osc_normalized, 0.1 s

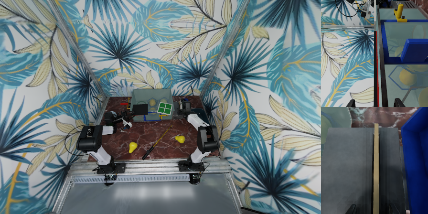R 458 -269 127, 70 3 -71, 3 -100 0, 36. L 374 162 194, 41 -91 0, -1 0 -100, 44. Camera -105 -34 923, 60 -4 -80, -3 -100 3

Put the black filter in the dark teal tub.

[0.001, 0.003, 0.002, 0.009, -0.001, 0.007, 0.33, 0.000, 0.000, 0.000, -0.001, 0.008, 0.001, 0.18]
